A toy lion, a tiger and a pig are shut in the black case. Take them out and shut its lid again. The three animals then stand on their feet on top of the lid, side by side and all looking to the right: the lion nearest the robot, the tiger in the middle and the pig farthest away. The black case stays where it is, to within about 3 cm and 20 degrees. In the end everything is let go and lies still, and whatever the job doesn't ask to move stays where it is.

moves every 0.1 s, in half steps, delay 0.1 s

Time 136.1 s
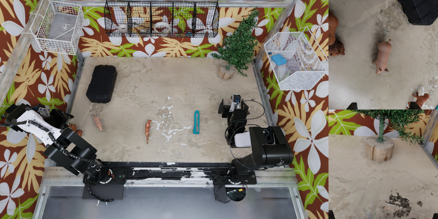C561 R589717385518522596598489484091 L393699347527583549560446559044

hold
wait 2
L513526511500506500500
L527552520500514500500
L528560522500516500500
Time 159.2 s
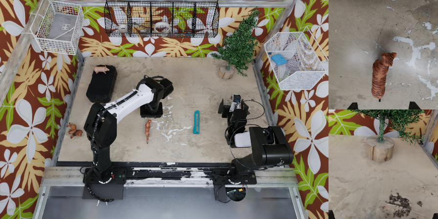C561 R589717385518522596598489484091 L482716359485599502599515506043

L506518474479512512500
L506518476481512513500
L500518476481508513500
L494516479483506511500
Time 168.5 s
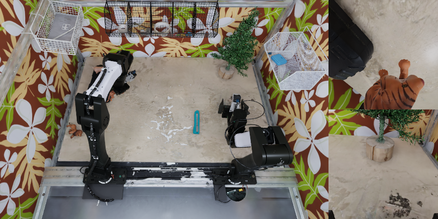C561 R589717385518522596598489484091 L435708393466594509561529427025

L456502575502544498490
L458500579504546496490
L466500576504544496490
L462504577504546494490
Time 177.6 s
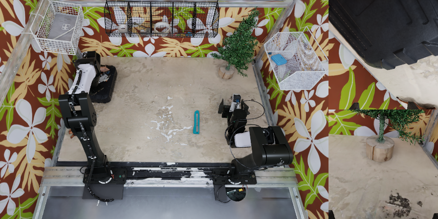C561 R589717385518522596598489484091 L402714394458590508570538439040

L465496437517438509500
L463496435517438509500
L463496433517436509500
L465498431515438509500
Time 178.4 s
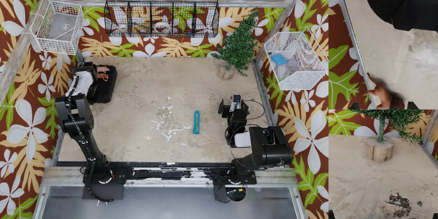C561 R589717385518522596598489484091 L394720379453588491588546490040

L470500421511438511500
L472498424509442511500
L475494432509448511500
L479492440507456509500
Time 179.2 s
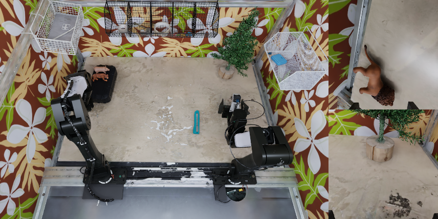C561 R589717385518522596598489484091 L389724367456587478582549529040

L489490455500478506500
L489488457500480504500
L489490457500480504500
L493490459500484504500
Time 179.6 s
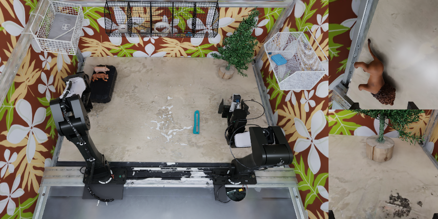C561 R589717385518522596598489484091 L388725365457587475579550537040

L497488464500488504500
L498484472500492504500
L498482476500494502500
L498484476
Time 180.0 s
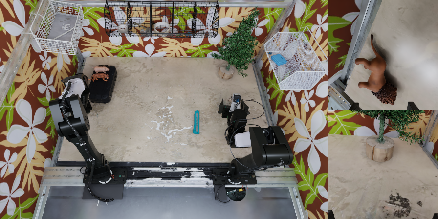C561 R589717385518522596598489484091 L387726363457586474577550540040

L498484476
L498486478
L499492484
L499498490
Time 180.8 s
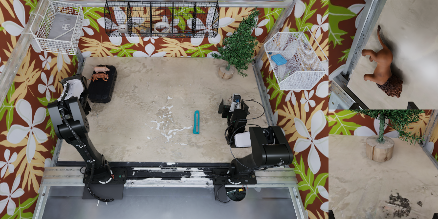C561 R589717385518522596598489484091 L387723360458586473576550541040

L473548484500498502500
L475546488
L472544500
L473542512506506502500
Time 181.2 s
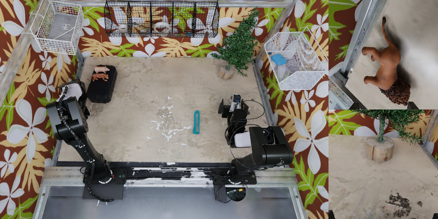C561 R589717385518522596598489484091 L384729355458586469574551543040

L473546508504506502500
L475544508502506502500
L479542510502506500500
L481540509500506500500
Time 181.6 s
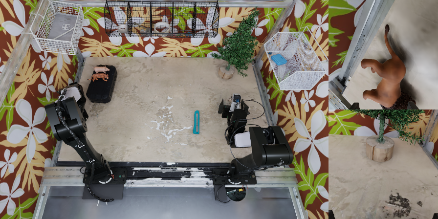C561 R589717385518522596598489484091 L381734354458586471574551544040

L485536509500506500500
L487534507500506500500
L487532507500506500500
L488532505
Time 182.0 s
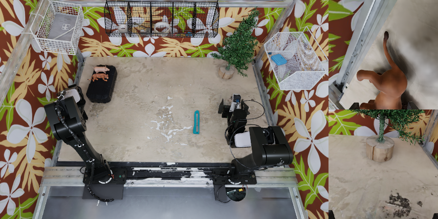C561 R589717385518522596598489484091 L380737353457586471574551544040

L486532505
L489528507
L491524509
L495520510
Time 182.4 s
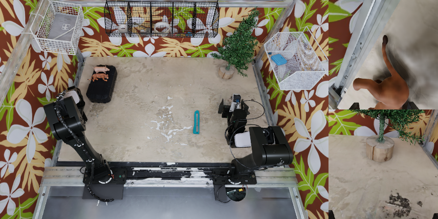C561 R589717385518522596598489484091 L379739353457586472574551544040

L495518508
L495516508
L498516506
L498514504
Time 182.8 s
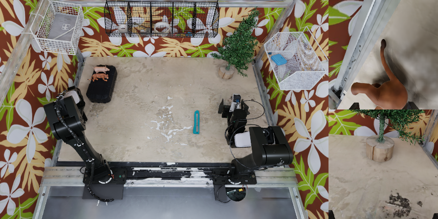C561 R589717385518522596598489484091 L378740354457586472574551543040

L498508504
L498504504
hold
hold
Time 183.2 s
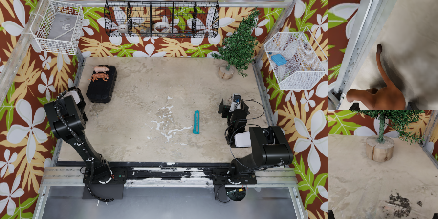C561 R589717385518522596598489484091 L378740354456586472575552541040

hold
L502504500500500498471
L502504500500500498471
L502500500500500498481
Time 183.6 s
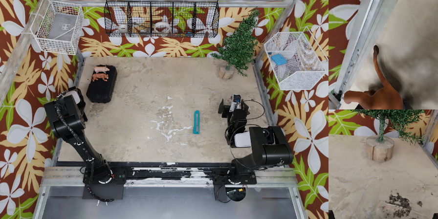C561 R589717385518522596598489484091 L378741354456585472575552541030

L504500500500500498482
L504500500500500498482
L504490500
L504480500
L504462500
L504446500
L502448500
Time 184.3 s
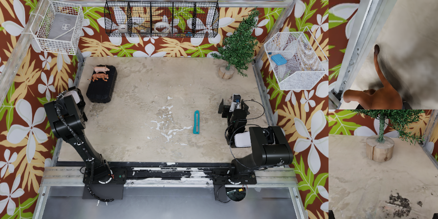C561 R589717385518522596598489484091 L378740354458586471576551541030

L500454502
L500462502
L498466504
L496466506506500504490
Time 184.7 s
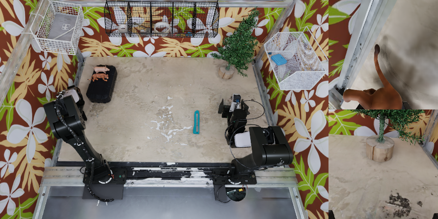C561 R589717385518522596598489484091 L379738353458586470576551540029

L495470508506500504490
L498480504
L498494500
hold
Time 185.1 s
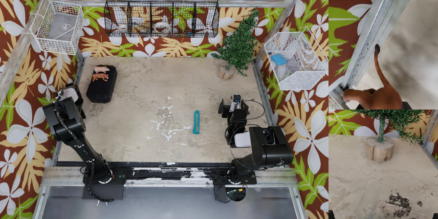C561 R589717385518522596598489484091 L378734354457586472575551542029

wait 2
L510492497511494493490
L523480494523488484490
L533470490536482477490
L541470487540478471490
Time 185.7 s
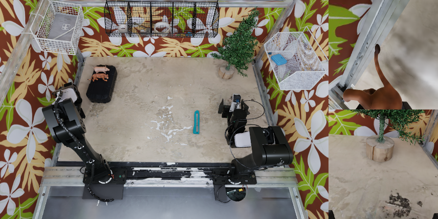C561 R589717385518522596598489484091 L379730354461590479576544548029

L547478492540478469490
L550488498541478465490
L552492504541478465490
L550488508543478463490
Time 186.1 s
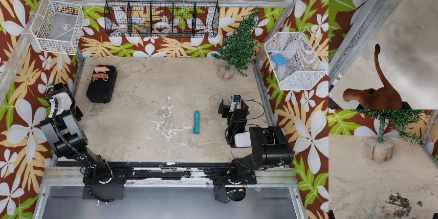C561 R589717385518522596598489484091 L383725353472596493575526561029

L549486514543478465490
L547484518545476465490
L546486524545478465490
L546484528547478463490
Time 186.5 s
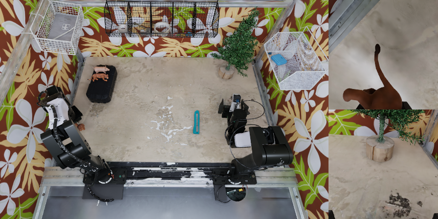C561 R589717385518522596598489484091 L389721352486599509569503572029

L541482535549478466490
L541480539551478466490
L539478545551478466490
L536478551551478466490
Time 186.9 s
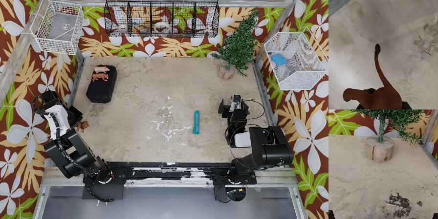C561 R589717385518522596598489484091 L395717354499595530558477578029

L534476557553478466490
L531474561553478466490
L529472566555478468490
L527468572555478468490
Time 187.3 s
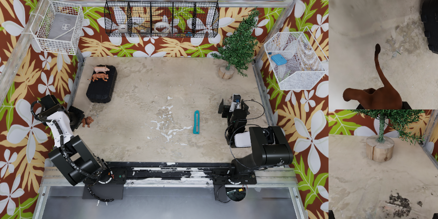C561 R589717385518522596598489484091 L400715359507587548544454577029

L524468580557478468490
L523464586557480468490
L523462596558480470490
L522460604558482470490
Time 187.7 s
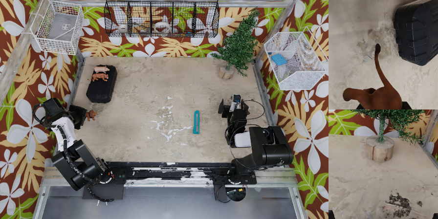C561 R589717385518522596598489484091 L402714365510576564528436572029

L520458612558482472490
L515456619558482472490
L509462619554484476490
L505464617550486478490
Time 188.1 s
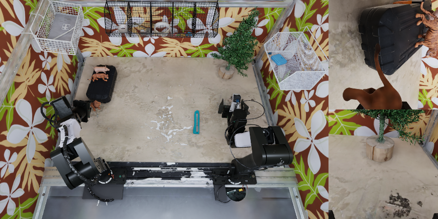C561 R589717385518522596598489484091 L406713380512559580510419558029

L500462604543488485490
L497462594539488489490
L497464588535490493490
L495464592533492494490
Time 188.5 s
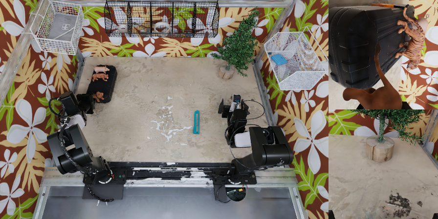C561 R589717385518522596598489484091 L407714392510550586500413550029

L495468598530494496490
L493468598530496498490
L493470588528498500490
L495468564526500502490
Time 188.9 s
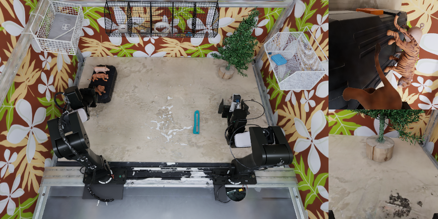C561 R589717385518522596598489484091 L406716404509545589496411546029

L499478542522500502490
L502488528520502502490
L504498524518502501490
L506504521516504501490
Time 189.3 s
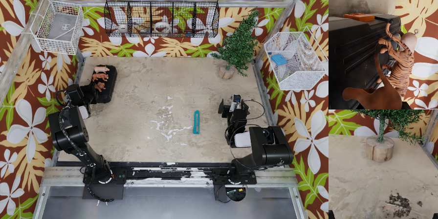C561 R589717385518522596598489484091 L405717407507542590495410542029

L507500517514504501490
L509500513514504501490
L509502509514504501490
L509508509512504501490
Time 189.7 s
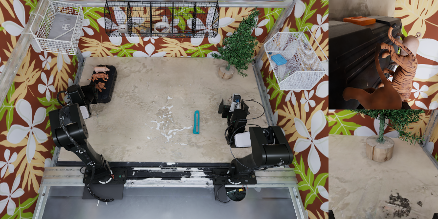C561 R589717385518522596598489484091 L405718408507540591496409541029

L512512507510504501490
L509506509510504501490
L512504505510504501490
L512504503508504499490
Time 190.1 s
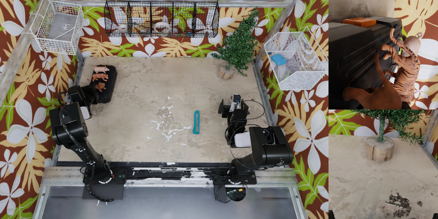C561 R589717385518522596598489484091 L405719409507539592496408539029

L512504503506504498490
L512504503506504498490
L512504503506504498490
L510504503506504498490
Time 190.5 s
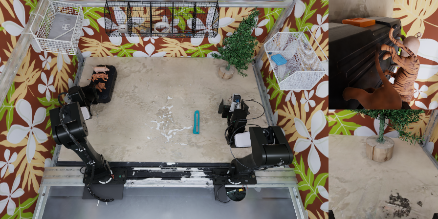C561 R589717385518522596598489484091 L405719409507537592497407538029

L508504503
L506504500
L506504498
L506504498
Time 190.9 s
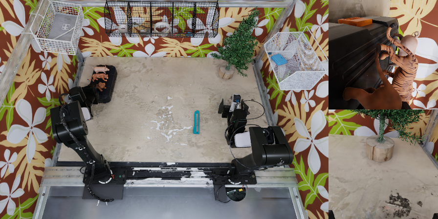C561 R589717385518522596598489484091 L405719409507535593497407535029

L504504498
L504504498
L502504498
L502504498
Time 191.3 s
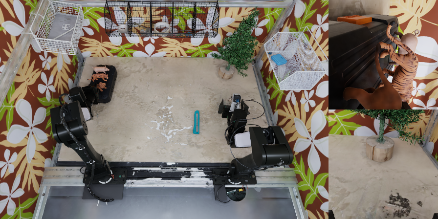C561 R589717385518522596598489484091 L406719409508535593497407535029

L500504498
L500504498
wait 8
L500504500498500500518
L500502500498500500518
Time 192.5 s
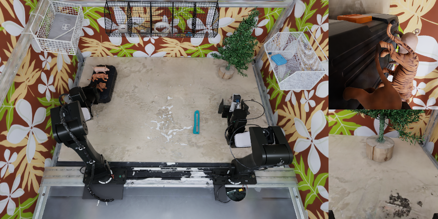C561 R589717385518522596598489484091 L406719409508535593497407536030

L500502500498500500515
L498496502
L498496502
L498496502
L497490490
L496482478502500502500
L495476460
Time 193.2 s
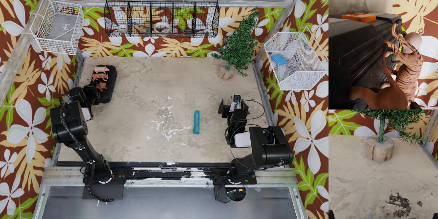C561 R589717385518522596598489484091 L406720409509536593496407537045

L496468446
L489452433
L485434429508500505500
L487404435512502507500
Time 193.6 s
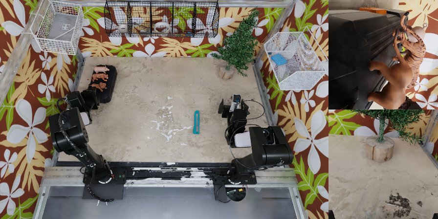C561 R589717385518522596598489484091 L406718398509539591493409540045

L490386445512502507500
L493378455508504507500
L495378460504504506500
L494410475504502506500
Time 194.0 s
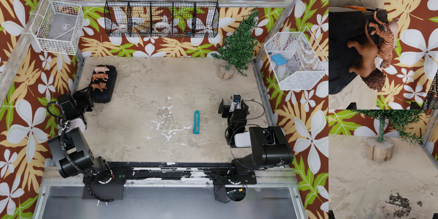C561 R589717385518522596598489484091 L405703390509536593494407537045

L497444488504502506500
L498478494
L494482500504502506500
L492472503507502509500
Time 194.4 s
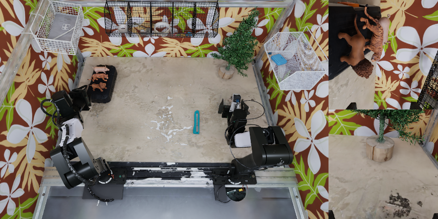C561 R589717385518522596598489484091 L406698387510539592493408540045

L490466505509500509500
L489466507511500509500
L491470507510500507500
L496476504508500507500
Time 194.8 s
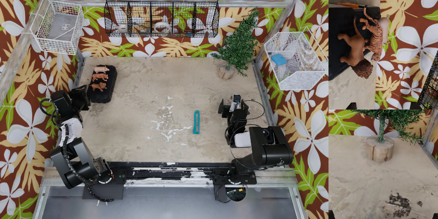C561 R589717385518522596598489484091 L405697388510538592495408539045

L498480504508500505500
L498484502506500502500
L498490502
L498496502
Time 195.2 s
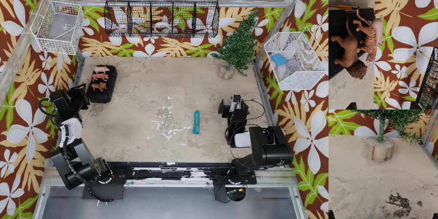C561 R589717385518522596598489484091 L405694388509536593496407536045

hold
hold
hold
hold
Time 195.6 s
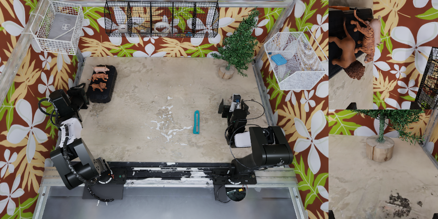C561 R589717385518522596598489484091 L404694388509535593497407535045

hold
hold
hold
hold
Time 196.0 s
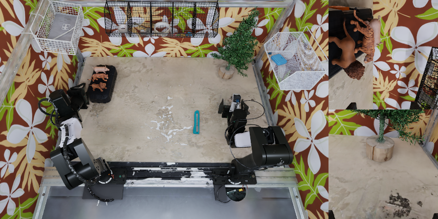C561 R589717385518522596598489484091 L404694388509535593497407535045

hold
hold
hold
hold
